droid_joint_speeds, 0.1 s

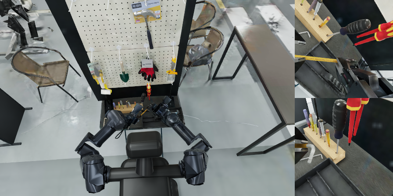R joints -25 -23 35 -95 -119 12 -57, 536 -44 228, 52 44 -73, -47 -57 -68, 7. L joints -31 27 -40 -114 57 76 29, 478 43 235, 59 -31 -75, -63 -75 -19, 23. Camera -159 -25 1448, 55 -1 -84, -6 -100 -3

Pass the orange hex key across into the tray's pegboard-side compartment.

[0.05, -0.02, -0.08, 0.09, -0.04, -0.17, -0.05, 1.00, 0.12, 0.15, 0.08, 0.07, 0.00, -0.15, -0.12, 0.77]
